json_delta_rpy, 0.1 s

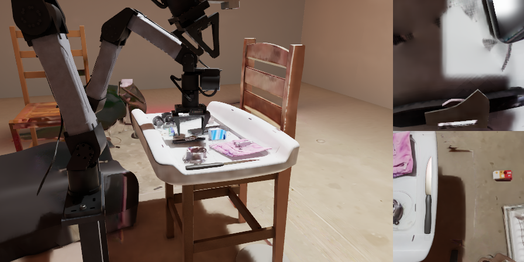R 272 -269 323, 48 0 -88, 0 -100 0, 92. L 336 91 42, -1 0 -100, 99 -13 -1, 79. Camera 56 -914 345, 27 92 -28, 96 -29 -1

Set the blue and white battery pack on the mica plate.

{"left": {"position": {"x": 4.8, "y": -0.2, "z": 1.9}, "rotation": {"roll": 0.2, "pitch": -0.2, "yaw": -2.8}}}
